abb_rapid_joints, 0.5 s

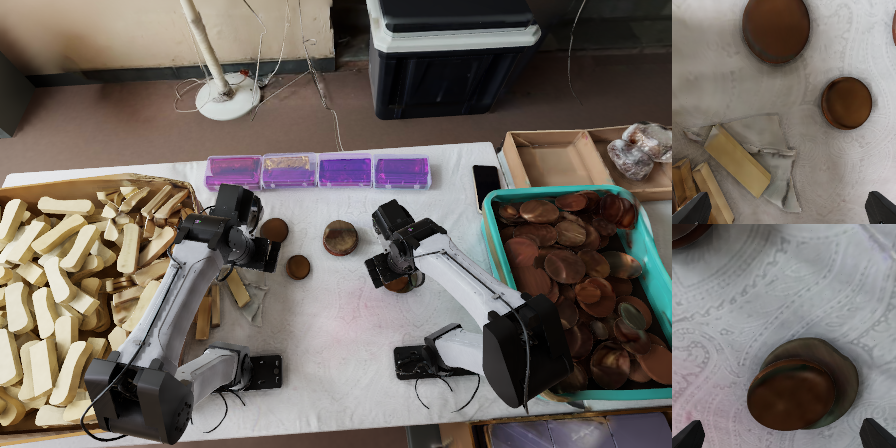R joints 23 73 45 -54 2 4, 206 -148 65, 14 2 -99, 31 -95 2, 94. L joints -13 69 59 -66 0 0, 231 175 141, 23 -5 -97, -23 -97 0, 94. Camera -86 -7 872, 47 -1 -88, -6 -100 -2
T_ROB_R: MoveAbsJ [22.9,72.8,45.1,-54.3,1.9,4.2], vmax, fine, tool0;
T_ROB_R: g_MoveTo 93.9;
T_ROB_L: MoveAbsJ [-13.3,69.4,58.7,-65.5,0.2,0.1], vmax, fine, tool0;
T_ROB_L: g_MoveTo 94.2;

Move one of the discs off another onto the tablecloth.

T_ROB_R: MoveAbsJ [20.0,69.5,40.2,-51.9,0.2,-0.1], vmax, fine, tool0;
T_ROB_R: g_MoveTo 94.6;
T_ROB_L: g_MoveTo 94.6;
